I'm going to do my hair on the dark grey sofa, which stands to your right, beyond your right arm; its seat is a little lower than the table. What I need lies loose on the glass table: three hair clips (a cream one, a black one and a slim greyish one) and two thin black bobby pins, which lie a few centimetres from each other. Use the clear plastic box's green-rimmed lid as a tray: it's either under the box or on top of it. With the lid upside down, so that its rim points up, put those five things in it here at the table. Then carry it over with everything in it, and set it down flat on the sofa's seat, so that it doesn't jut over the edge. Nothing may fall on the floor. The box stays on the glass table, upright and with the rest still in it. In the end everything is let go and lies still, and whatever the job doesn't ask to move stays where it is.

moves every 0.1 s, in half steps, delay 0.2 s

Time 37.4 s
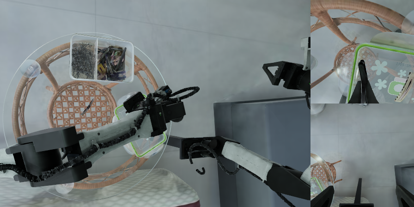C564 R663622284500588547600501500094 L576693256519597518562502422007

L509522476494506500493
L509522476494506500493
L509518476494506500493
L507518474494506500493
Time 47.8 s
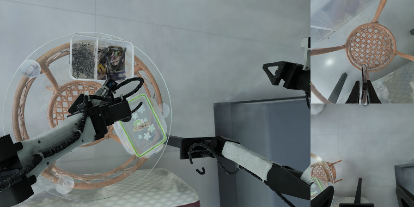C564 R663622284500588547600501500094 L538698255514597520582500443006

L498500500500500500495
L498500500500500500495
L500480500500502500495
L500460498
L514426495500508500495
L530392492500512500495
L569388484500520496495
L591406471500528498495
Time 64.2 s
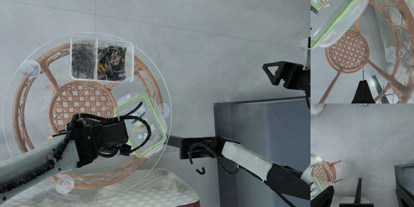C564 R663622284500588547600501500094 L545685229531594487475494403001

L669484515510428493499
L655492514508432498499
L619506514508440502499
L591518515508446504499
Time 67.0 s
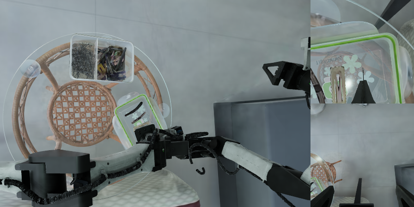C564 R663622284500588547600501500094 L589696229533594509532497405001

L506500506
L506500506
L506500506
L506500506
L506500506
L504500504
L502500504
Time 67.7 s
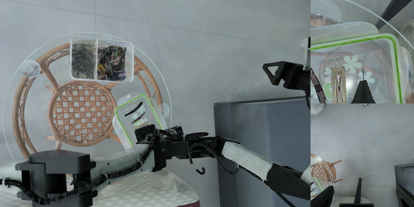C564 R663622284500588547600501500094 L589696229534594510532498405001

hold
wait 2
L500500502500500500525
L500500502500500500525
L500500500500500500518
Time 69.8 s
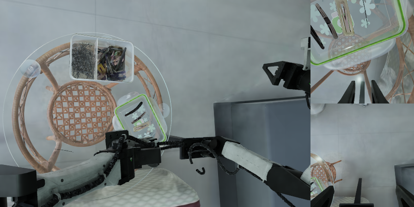C564 R663622284500588547600501500094 L553688225527596504508502400025

L381462480495542480500
L381470478493542482500
L401488481493536484500
L419504482493532484500
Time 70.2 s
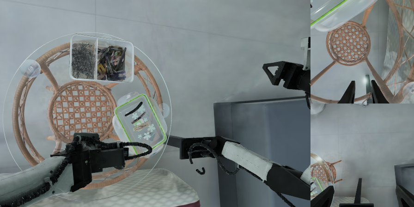C564 R663622284500588547600501500094 L531686224529596498492501400025

L453518484493524486500
L475522485495518486500
L501512488495514484500
L510504491495510484500
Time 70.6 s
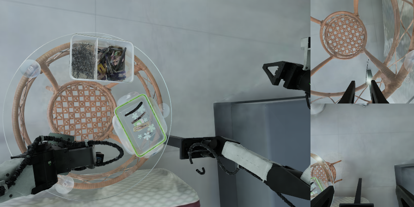C564 R663622284500588547600501500094 L519691222529596495482500402025

L512494491495508484500
L506494492493508488500
L499494490493508490500
L497494490494508492500
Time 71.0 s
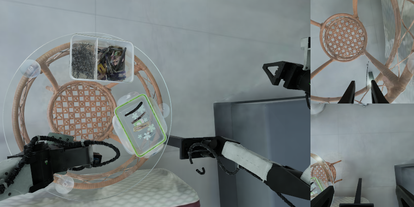C564 R663622284500588547600501500094 L521692222532595495481501402025

L497494490494506494500
L497494490494506494500
L495494490494506494500
L497494490494506494500
L497494490494506494500
L497494490494506494500
L497494490494506494500
L497494490494506494500
L498494492494506494500
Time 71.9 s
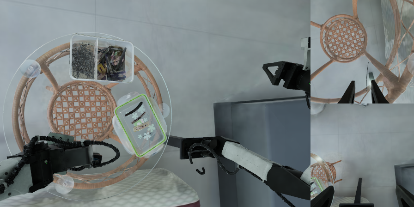C564 R663622284500588547600501500094 L521692222533594494480501402025

L498492496496504494500
L502490498498502492500
L504488500500502492500
L504488500500500494500
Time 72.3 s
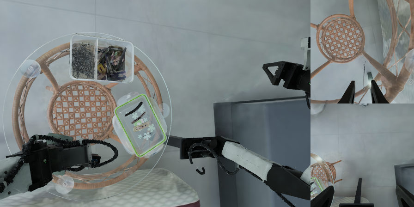C564 R663622284500588547600501500094 L520693221532594491478498402025

L504488500
L504488502
L504488502
L504488502
L504488500
L504488502
L504490500
L502492500
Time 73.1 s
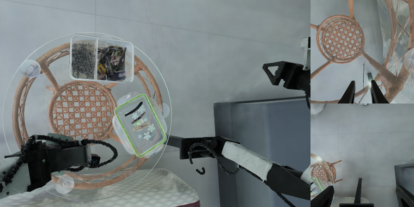C564 R663622284500588547600501500094 L520692221533594491478499403025

L502492500
L504498500
L504504498500502496500
L504510498
L502516496
L502514498
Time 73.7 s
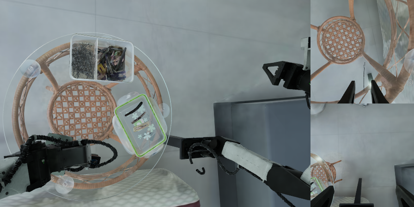C564 R663622284500588547600501500094 L520693221534594491478499403025

L502516498
L502520498500504500500
L500520496
L498522496
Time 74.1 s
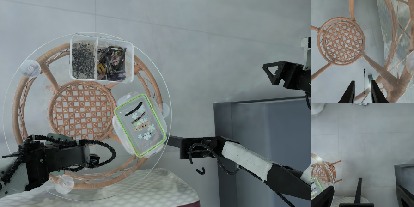C564 R663622284500588547600501500094 L521694221536593491477500403025

L500522496
L500520496
L500516496
L500510496
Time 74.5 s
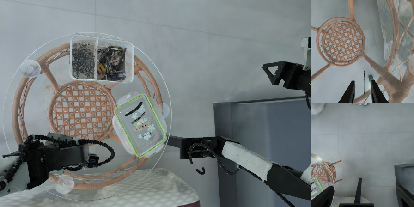C564 R663622284500588547600501500094 L521696221536593491477500403025

L498508496
L496510496
L496510496
L496510496
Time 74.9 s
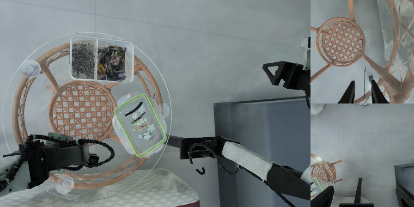C564 R663622284500588547600501500094 L521696221536593491477500403025

L496510496
L496510496
L496508496
L498504498
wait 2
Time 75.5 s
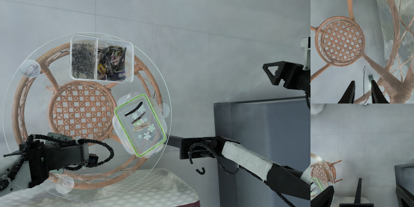C564 R663622284500588547600501500094 L520697221535593491476499403025

L500508498
L500514498
L500514498
L494514498
L500500500500500500500
hold
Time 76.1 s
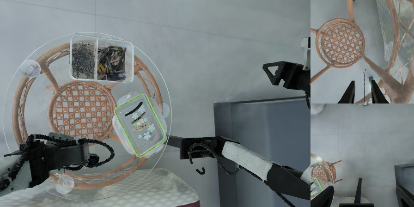C564 R663622284500588547600501500094 L522697221537592490476500403025

hold
hold
L498500500500500500474
L498500500500500500474
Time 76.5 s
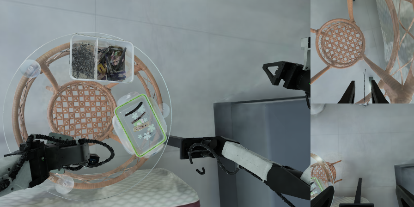C564 R663622284500588547600501500094 L522697221537592490476500403025

L498500500500500502490
hold
hold
hold
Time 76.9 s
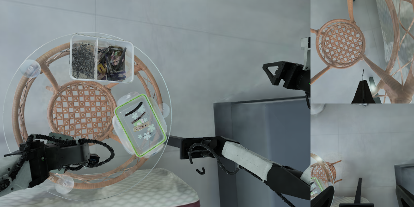C564 R663622284500588547600501500094 L522697221537592490476500403001

L498480500500498502499
L498460500500496502499
L514426501500490502499
L532392502500482498499
L572394506502472496499
L589420507502466500499
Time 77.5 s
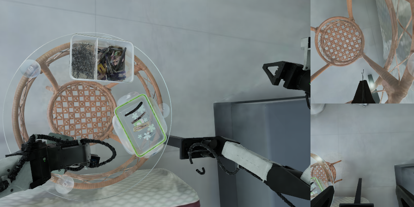C564 R663622284500588547600501500094 L524691221536593490478498403001

L609464508502462506499
L621498512501456510499
L633506515503454510499
L645498514502452504499
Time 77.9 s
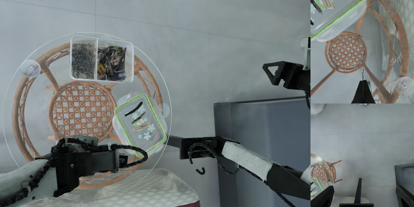C564 R663622284500588547600501500094 L542682221538592494490498401001

L649490516504452500499
L645492516504452502499
L631502515504454504499
L619510514504456506499
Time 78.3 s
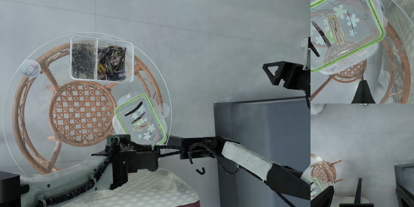C564 R663622284500588547600501500094 L568683222538592500509497400001

L591522511505460510499
L573530510505466510499
L543542510505472510499
L522550509505476510499
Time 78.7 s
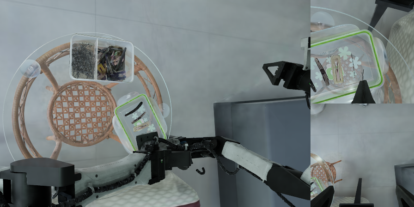C564 R663622284500588547600501500094 L590686223539592506525496403001

L506550506505482510499
L502544504506488506499
L500530504506490504499
L502518504506492500499
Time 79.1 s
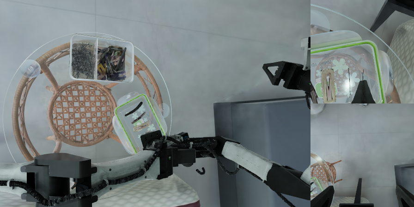C564 R663622284500588547600501500094 L592694224534594508531497405001

L502516502506492500499
L502516502506492500499
L502514502508492500499
L502514502508494500499
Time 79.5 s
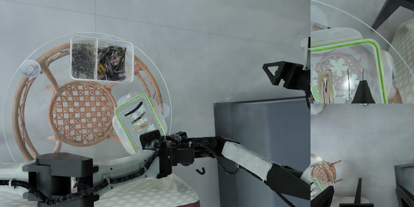C564 R663622284500588547600501500094 L592695224534594508532497405001

L502514502506494500499
L502514504506494500499
L502514504506494500499
L502514504506494500499
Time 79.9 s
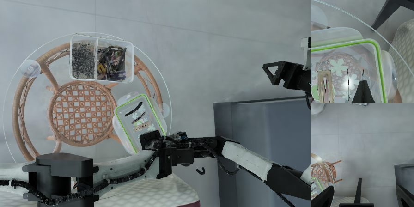C564 R663622284500588547600501500094 L592695224534594508532497405001

L502514504506494500499
L502514504506494500499
L502514504506494500499
L502512502506494500499
L500510500504496502499
L500506500
hold
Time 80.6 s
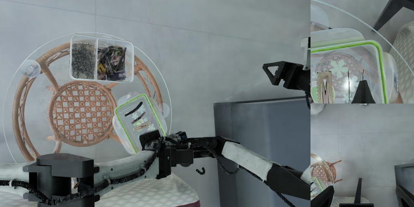C564 R663622284500588547600501500094 L593696224534594511534499406001

hold
hold
R500500500500500500460 L500502502502498500514
R500500500500500500460 L500502502502498500514
R500500500500500500460 L500502502500498500511
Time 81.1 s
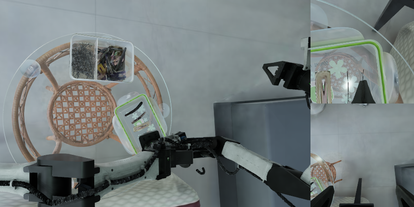C564 R663622284500588547600501500074 L592696224534593511534499406003

R500500500500500500477
R500500500500500500487
hold
hold
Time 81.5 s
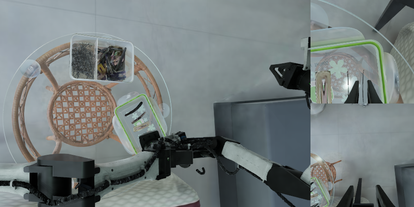C564 R663622284500588547600501500032 L593696224534593512534499406013

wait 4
R485514491502496500500 L500480500
R471526482504494502500 L500458500
R438554461512486501500 L494416504
R411566451520482503500 L486378509500498502500
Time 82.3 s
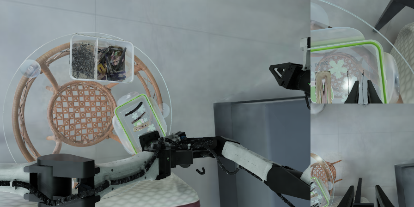C564 R662625283499589545600501501032 L593696224534593512535499406013

R397574445528480505500 L453376523500494504500
R400572455532482504500 L424382534498488506500
R406574463532486506500 L379408552497482510500
R408576469532490506500 L360408573496476506500
